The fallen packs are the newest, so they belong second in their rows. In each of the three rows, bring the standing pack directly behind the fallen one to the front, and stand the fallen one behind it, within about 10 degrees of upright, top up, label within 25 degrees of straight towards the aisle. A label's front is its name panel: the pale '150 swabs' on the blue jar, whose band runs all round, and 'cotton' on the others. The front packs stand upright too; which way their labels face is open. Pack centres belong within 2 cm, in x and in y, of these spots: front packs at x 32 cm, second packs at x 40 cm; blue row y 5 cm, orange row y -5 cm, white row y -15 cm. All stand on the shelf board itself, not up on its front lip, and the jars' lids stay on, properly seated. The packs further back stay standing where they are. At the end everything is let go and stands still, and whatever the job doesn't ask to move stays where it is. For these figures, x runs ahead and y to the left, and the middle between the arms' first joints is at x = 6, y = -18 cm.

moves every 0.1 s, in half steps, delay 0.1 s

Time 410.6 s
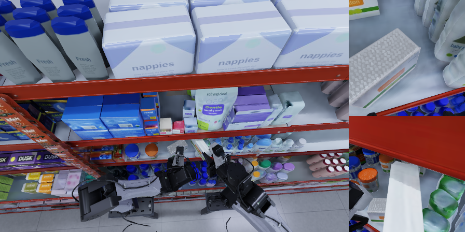C559 R527686316448531580584502554022 L504728322517558579598496481058

L465498501527460509500
L469498500521472505500
L477498500519480505500
L482498497517484504500
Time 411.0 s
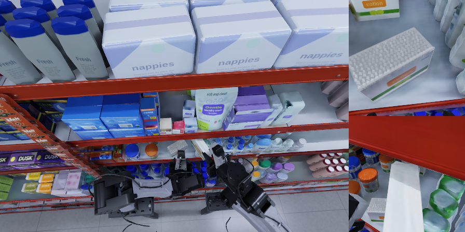C559 R527686316448531580584502554022 L503729321507552585600498494058

L486500497517486506500
L488500497515488506500
L486498498515488508500
L479496501513490507500
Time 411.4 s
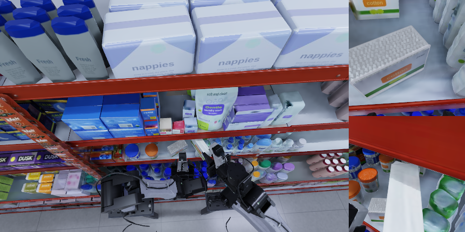C559 R527686316448531580584502554022 L505730320505550586600496497058

L477494502512492509500
L474494504512492511500
L474494504512494511500
L474494504512494511500
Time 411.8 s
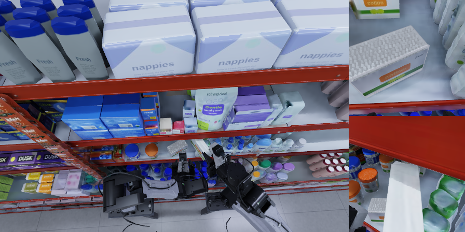C559 R527686316448531580584502554022 L506730321504550587600495498058

L474494504512494511500
L475494502510494511500
L475494502510494511500
L475496502510494511500
L477494502510494511500
L477494502510494511500
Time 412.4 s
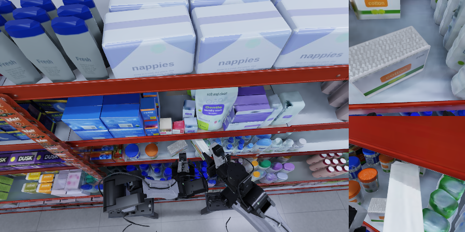C559 R527686316448531580584502554022 L506730321504550587600495498058

L477494502510496511500
L477494502512496511500
L477494502512496511500
L477496502510496511500
L475496502509496513500
L475496502509496513500
L477496502510496511500
L477496502510496511500
L477496502510496511500
L475496502510496511500
L475496502509496513500
L477496502510496511500
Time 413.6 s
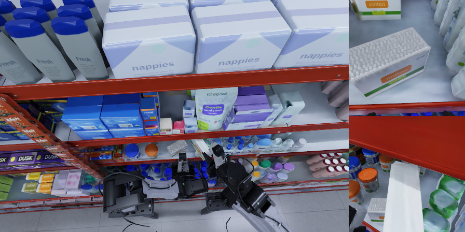C559 R527686316448531580584502554022 L505730321504549587600495499058

L477498500508496510500
L477498500508496510500
L479500501507496512500
L479500501508496510500
L479500501508496510500
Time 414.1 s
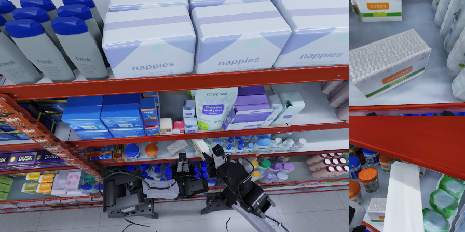C559 R527686316448531580584502554022 L505730321503548588600496499058

L479498501508496510500
L479500501506496510500
L483508510511490507500
L487516519515482506500
L491522529515478506500
L496520532518476503500
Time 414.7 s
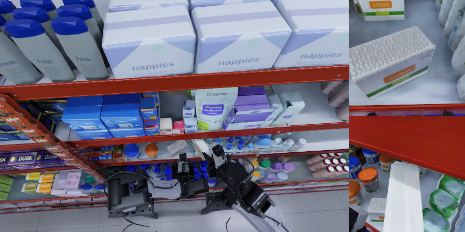C559 R527686316448531580584502554022 L506733322498547588600499502058

L495516536517478498500
L493516535515478500500
L489510536515484500500
L488504538513488499500
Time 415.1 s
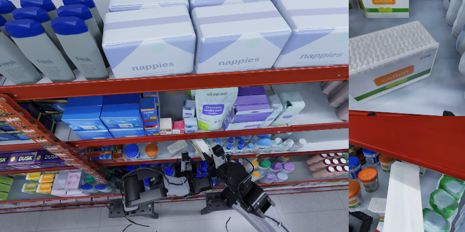C559 R527686316448531580584502554022 L507738326491544589599499510058

L480500538512492501500
L474500537509496504500
L466504535508498508500
L460506535508500510500
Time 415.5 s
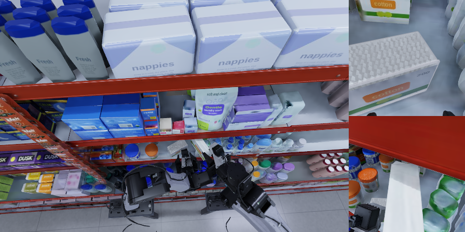C559 R527686316448531580584502554022 L506738332491542590599495513058

L461502538506500510500
L465498541504500507500
L467494541505502505500
L467494541
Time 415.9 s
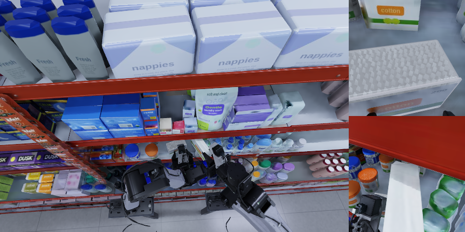C559 R527686316448531580584502554022 L502739338489540591599497513058

L467494539
L471490540
L473490541
L472490538502502500500
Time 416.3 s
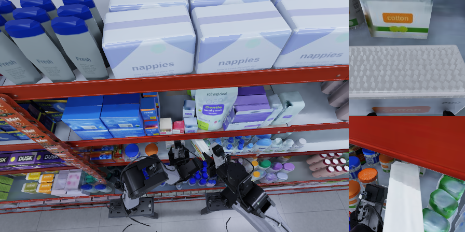C559 R527686316448531580584502554022 L497739344488540591599499513058

L471492534
L472494530
L471498524500500502500
L470500521500498502500
